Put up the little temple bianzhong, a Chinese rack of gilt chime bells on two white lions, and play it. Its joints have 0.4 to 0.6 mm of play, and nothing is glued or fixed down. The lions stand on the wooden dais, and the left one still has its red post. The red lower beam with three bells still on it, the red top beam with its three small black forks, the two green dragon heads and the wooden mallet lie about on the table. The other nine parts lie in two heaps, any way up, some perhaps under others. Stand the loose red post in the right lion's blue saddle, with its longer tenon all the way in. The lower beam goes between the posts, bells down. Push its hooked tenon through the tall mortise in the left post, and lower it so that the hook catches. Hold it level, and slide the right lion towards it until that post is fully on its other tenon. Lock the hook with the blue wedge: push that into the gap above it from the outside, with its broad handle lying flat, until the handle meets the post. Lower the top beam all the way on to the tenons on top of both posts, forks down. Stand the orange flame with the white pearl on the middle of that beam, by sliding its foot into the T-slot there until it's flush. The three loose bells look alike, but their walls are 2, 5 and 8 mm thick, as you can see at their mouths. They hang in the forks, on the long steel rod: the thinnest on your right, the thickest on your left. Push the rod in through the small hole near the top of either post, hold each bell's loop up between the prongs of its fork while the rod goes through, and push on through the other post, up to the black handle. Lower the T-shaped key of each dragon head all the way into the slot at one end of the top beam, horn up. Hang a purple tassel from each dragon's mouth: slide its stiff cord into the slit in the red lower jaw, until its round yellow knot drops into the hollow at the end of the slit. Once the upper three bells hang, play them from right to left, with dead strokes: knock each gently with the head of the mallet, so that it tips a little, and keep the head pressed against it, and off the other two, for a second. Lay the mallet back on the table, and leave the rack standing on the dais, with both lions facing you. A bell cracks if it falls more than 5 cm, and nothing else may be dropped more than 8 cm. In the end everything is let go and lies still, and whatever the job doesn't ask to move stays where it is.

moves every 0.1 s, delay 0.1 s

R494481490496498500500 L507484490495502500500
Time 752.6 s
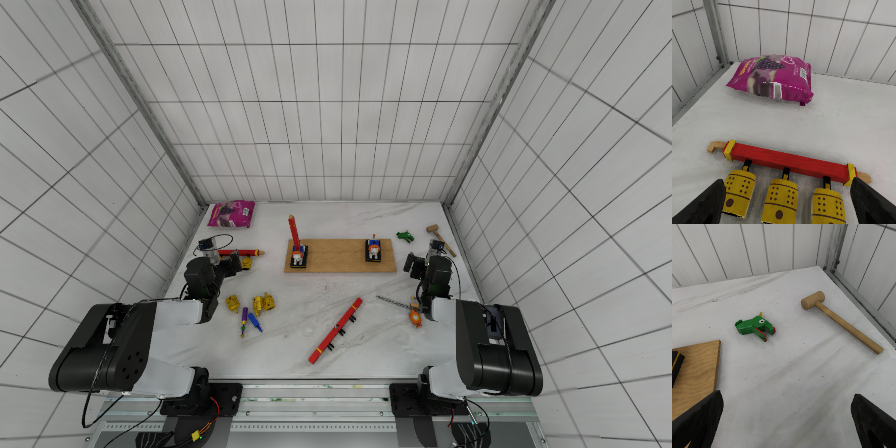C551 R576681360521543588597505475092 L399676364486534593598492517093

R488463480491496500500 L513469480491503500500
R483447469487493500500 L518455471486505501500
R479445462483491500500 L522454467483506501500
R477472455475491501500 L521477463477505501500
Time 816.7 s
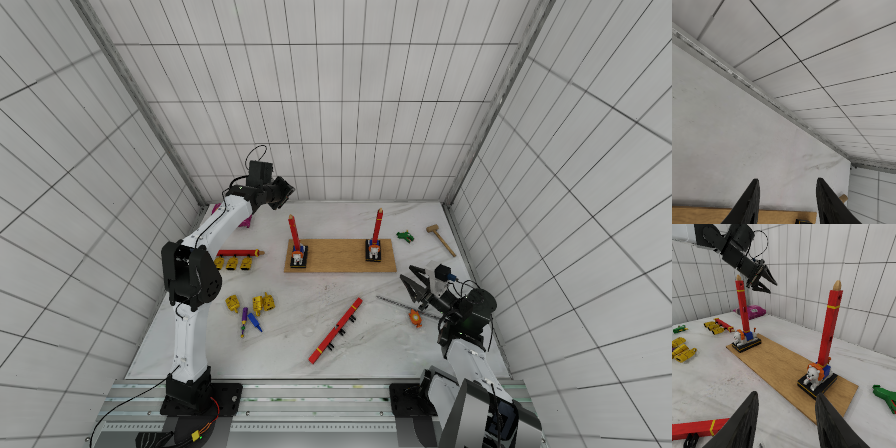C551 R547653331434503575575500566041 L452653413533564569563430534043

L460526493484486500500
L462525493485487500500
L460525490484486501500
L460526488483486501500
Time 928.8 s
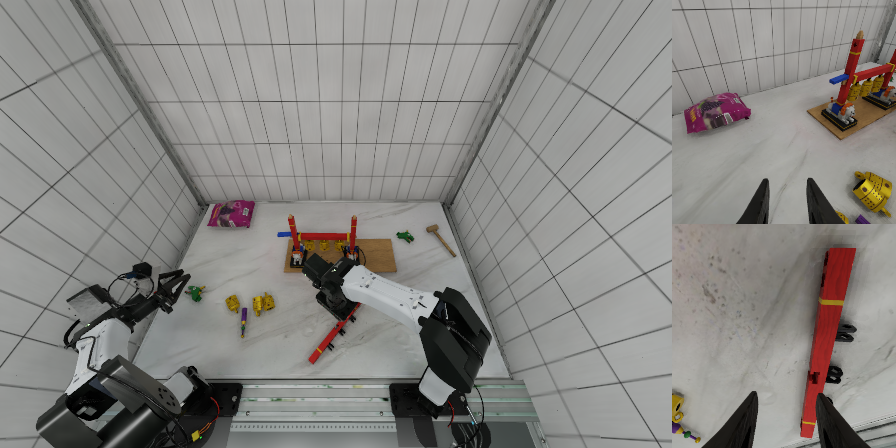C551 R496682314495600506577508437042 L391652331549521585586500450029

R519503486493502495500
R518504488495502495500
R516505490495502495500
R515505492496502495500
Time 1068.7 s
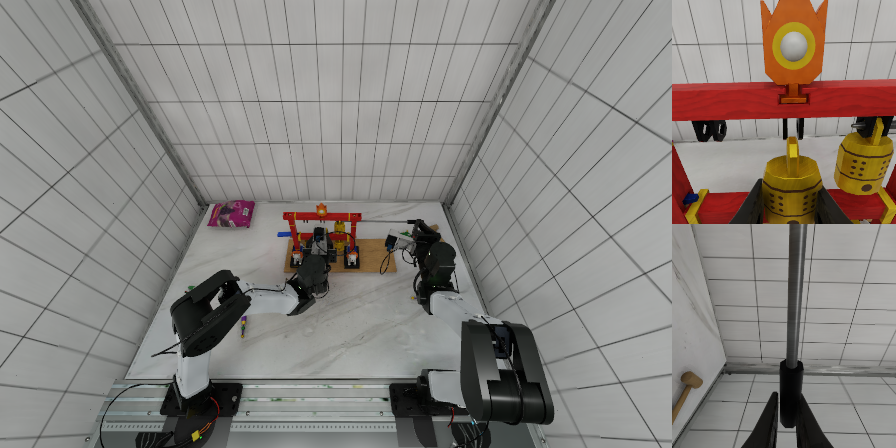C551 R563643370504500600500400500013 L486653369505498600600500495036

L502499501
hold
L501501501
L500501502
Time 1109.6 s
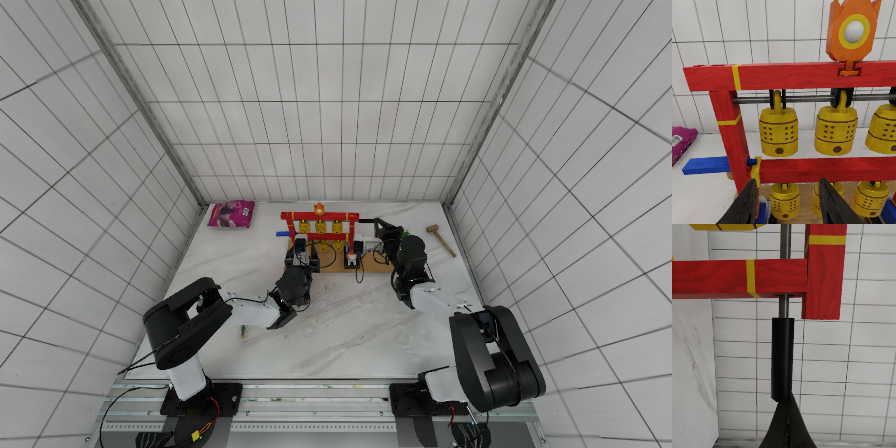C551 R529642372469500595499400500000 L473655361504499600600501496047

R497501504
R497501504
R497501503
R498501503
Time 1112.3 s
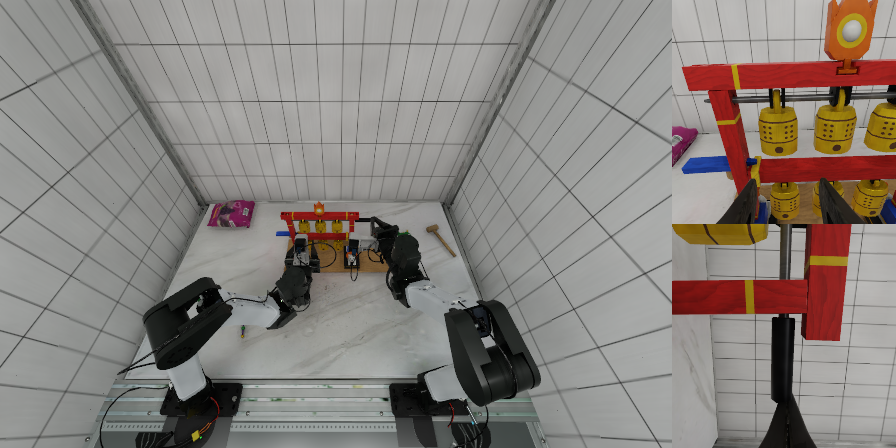C551 R526641373470499596499400499000 L473655361504499600600501496047

hold
hold
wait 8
R502501499
R505501500
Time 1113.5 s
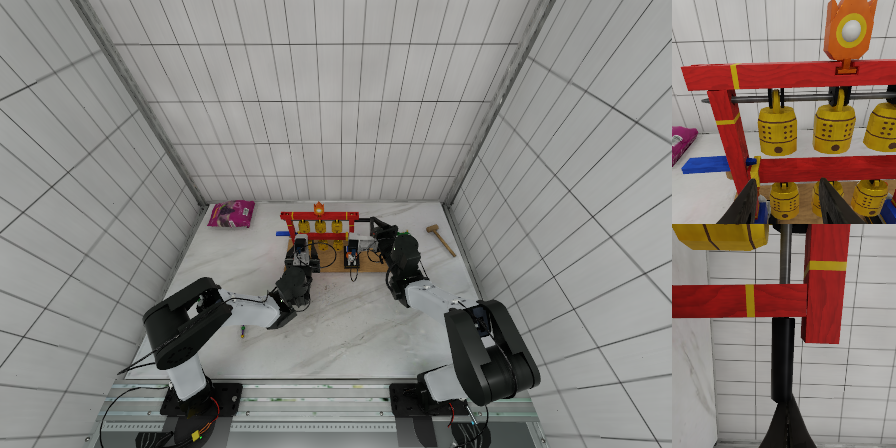C551 R526641373470499595499400499000 L473655361504499600600501496047

R508501494
R510501490
R510502489
R511501488
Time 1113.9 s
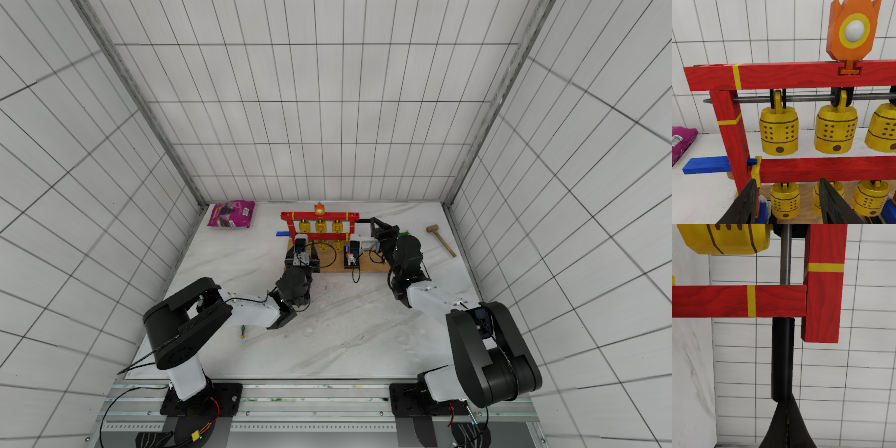C551 R527642372467500594499400499000 L473655361504499600600501496047

R510501489500503500500
R510501488500503500500
R510501488500503500500
R511500489501504500500
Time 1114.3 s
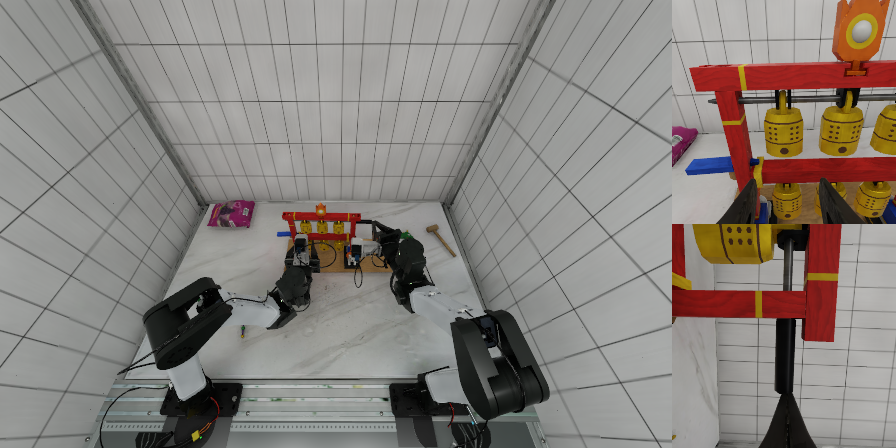C551 R527644369465503594498400502000 L473655361504499600600501496047

R514493490503506501500
R516485495506508501500
R517480498507509502500
R517481501507509502500
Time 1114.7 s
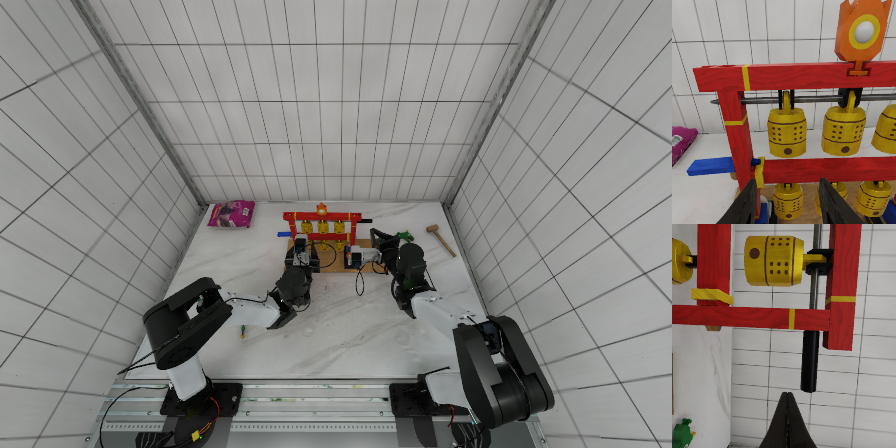C551 R526647366462506592497400506000 L473655361504499600600501496047

R517482501507509502500
R517482501507509502500
R518481502507509502500
R516482502507509502500
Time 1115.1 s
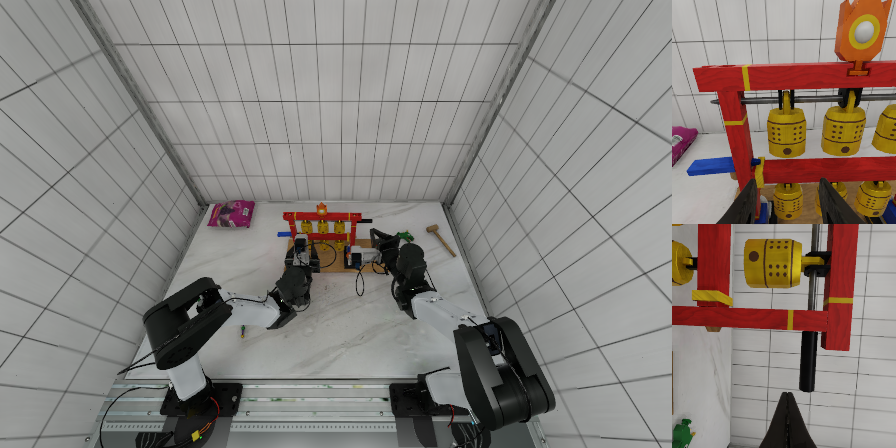C551 R526646365462505593498400505000 L473655361504499600600501496047

R514485503506508501500
R511491503504506501500
R508496502502504501500
R505498501
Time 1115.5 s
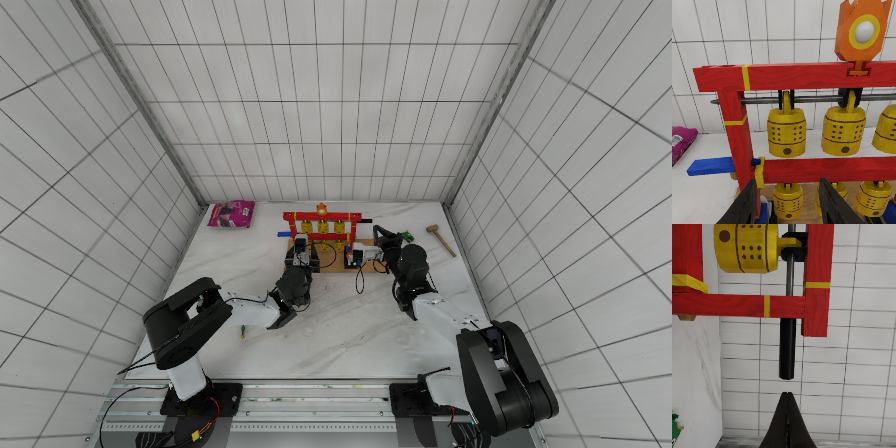C551 R529642366468500595499400500000 L473655361504499600600501496047

R503500501
hold
hold
hold
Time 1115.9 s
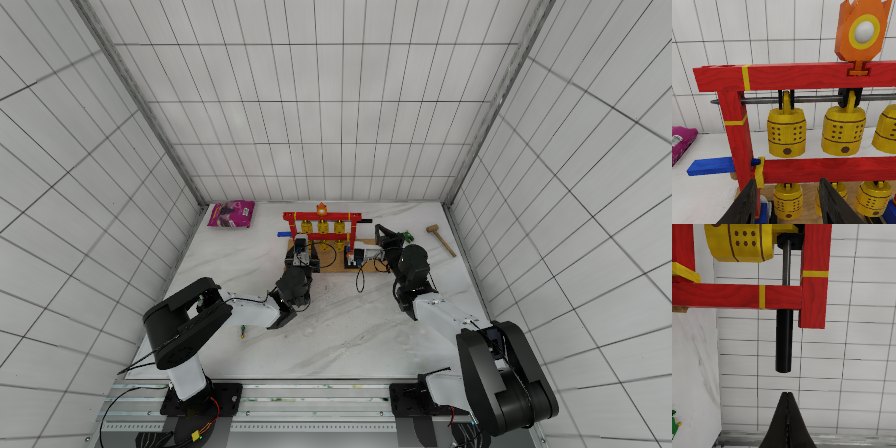C551 R530642366469499595499400499000 L473655361504499600600501496047

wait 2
R503505497496500501514 L485503504497498500500
R507509494493501502511 L471505508494496501500
R510513491490501503506 L460507510492494501500
R510519495486501504510 L453505511491493499500
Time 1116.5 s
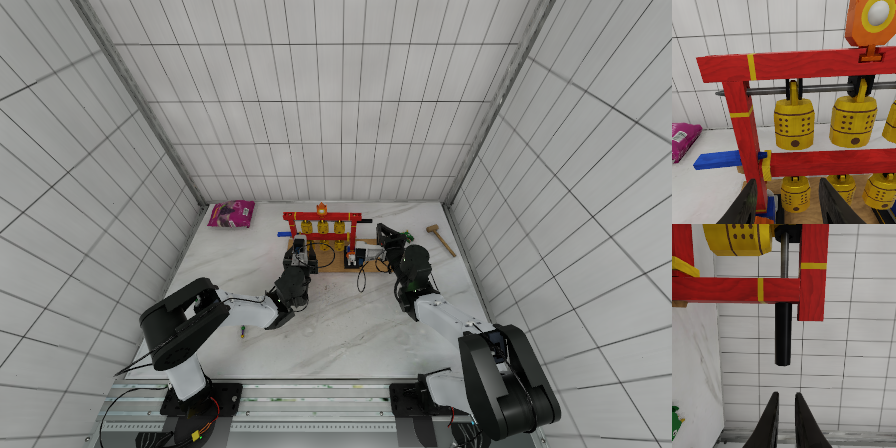C551 R533642365471502596502400502014 L465657363499505600600504501047

R510525500483501504510 L454507509490494498500
R509529504480501505506 L456512507488495498500
R505522504484500504500 L469511504490497498500
R504516504485501505511 L469513501490497497500
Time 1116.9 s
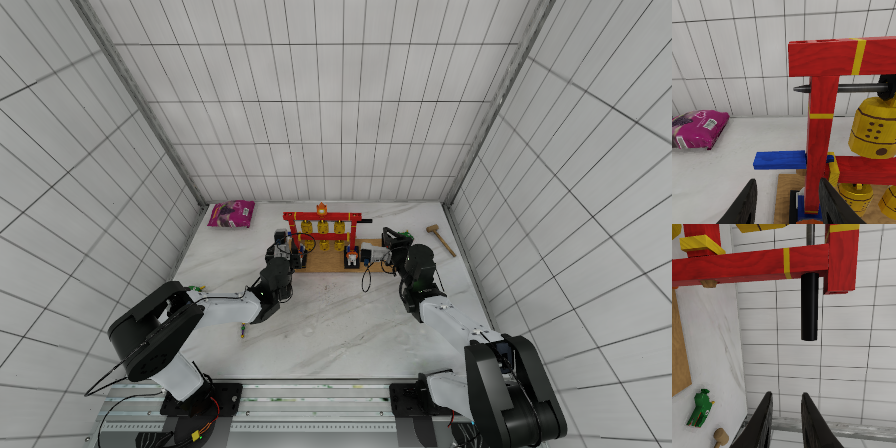C551 R536648365474514596506401516021 L452659365492513599600504507047

R505516503485501505511 L466515498489496497500
R507518503483502506506 L458517498488495496500
R505514502487501505500 L465511499491495496500
R505515501486501505511 L467513496491495495505
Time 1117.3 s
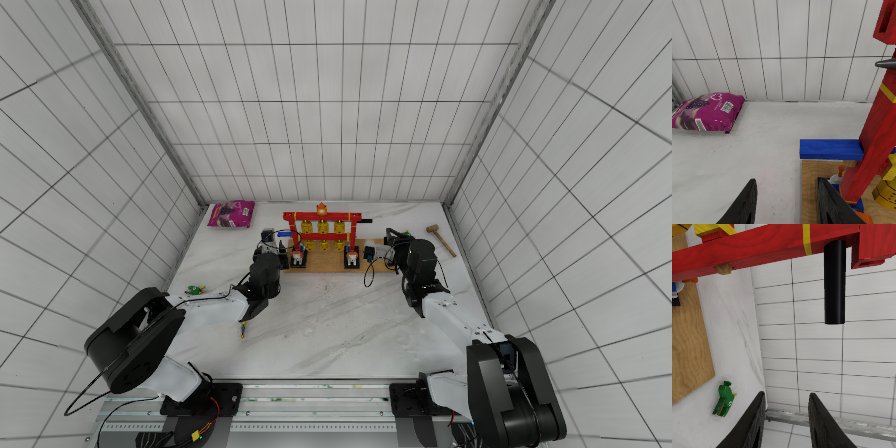C551 R539652366476524594511404527031 L441663365488523597599503512047

R505516500485501506511 L467516493489494495505
R508516501483502507506 L459518491488493495500
R505513501486502506500 L467513493490494495500
R504515501485502506510 L467515491490493494500
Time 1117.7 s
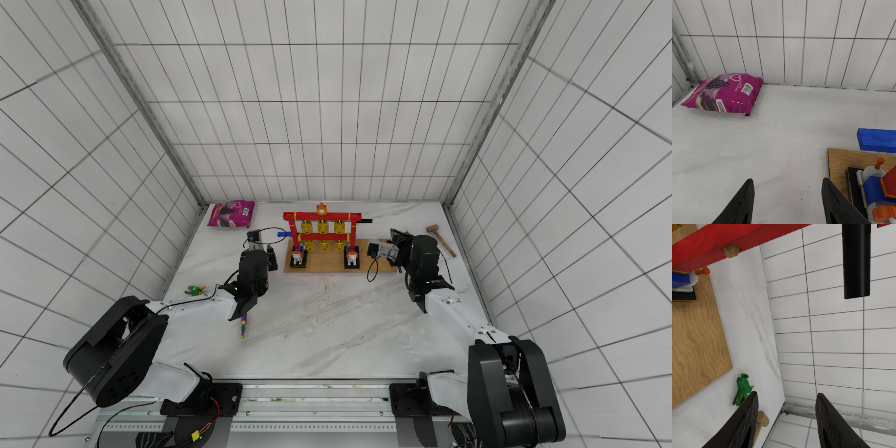C551 R543655366479534592519409538044 L430667363482534592598501519051

R505518501483502506510 L467518489488492493500
R508519503482503507506 L460520488487490493500
R510520504480504508500 L456521486486488492500
R509521504478505509500 L457522484485488491500
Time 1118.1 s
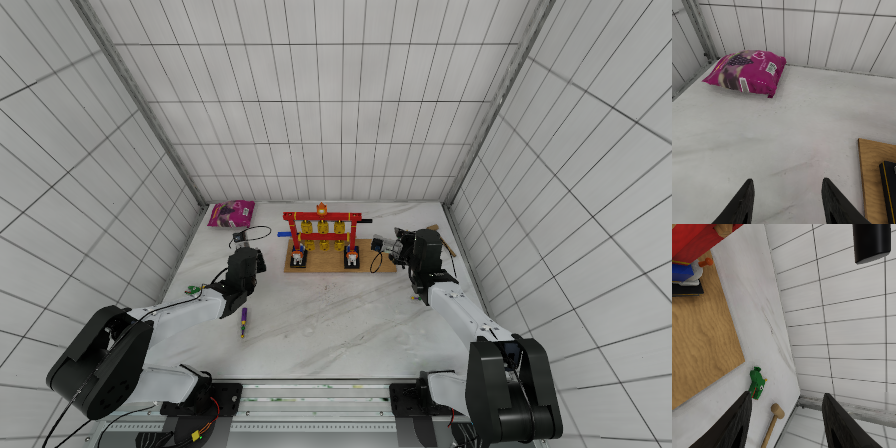C551 R546657367481543588525415547051 L420671361476544586596499528051

R506520503480504509500 L465520484486489491500
R508520505479505510500 L465519484486488490500
R509521506477506511500 L465516484486486488500
R507518505480505509500 L472509489490488490500
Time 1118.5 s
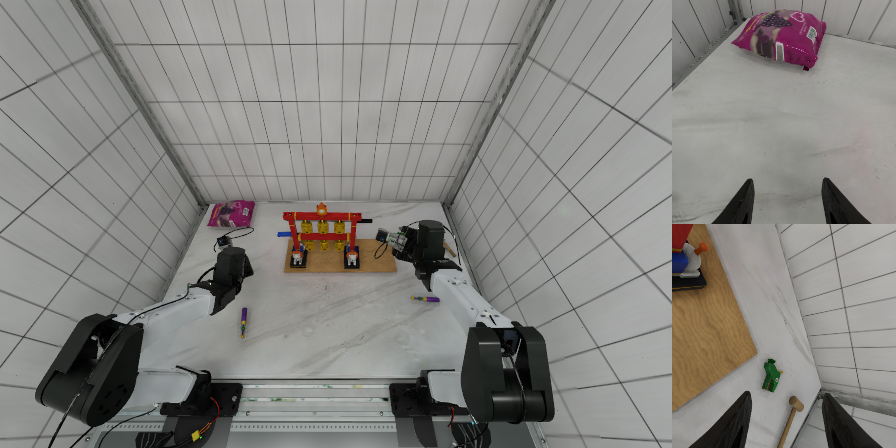C551 R551660370483555582536426557051 L407679356469560574592498540051

R508518506479506510500 L473505490490487489500
R509520507477507511500 L471505489489485488500
R514522514475509513500 L465505488488482486500
R515524516474510514500 L464507486487480486500
